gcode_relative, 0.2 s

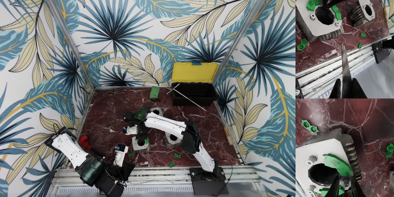R 204 89 108, 0 0 -100, 100 -8 0, 19. L 24 140 176, 38 -61 -70, -27 -79 54, 17. Camera -102 69 880, 62 -2 -78, -2 -100 1

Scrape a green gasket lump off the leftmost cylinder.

T1 G91 G1 X-0.4 Y0.5 Z1.1 A-0.1 B-0.1 C0.0 S19.7
T2 G91 G1 X0.0 Y0.0 Z0.0 A0.0 B0.0 C0.0 S0.0
